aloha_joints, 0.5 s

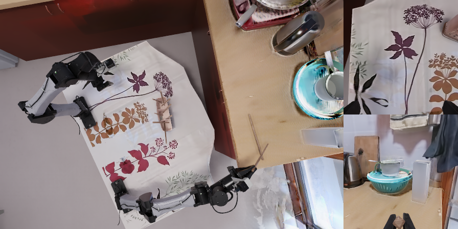R joints -9 131 134 6 -17 1, 671 -340 427, 98 13 15, 13 -99 1, 9. L joints 12 76 98 -84 7 11, 273 324 307, 45 -1 -89, 0 -100 1, 92. Camera 439 -45 1285, 3 6 -100, 90 -44 0
[0.215, 1.332, 1.705, -1.471, 0.116, 0.186, 1.00, -0.160, 2.285, 2.336, 0.112, -0.296, 0.020, 0.10]

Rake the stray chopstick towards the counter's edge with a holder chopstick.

[0.215, 1.332, 1.705, -1.471, 0.116, 0.186, 1.00, -0.159, 2.332, 2.388, 0.034, -0.286, 0.019, 0.00]
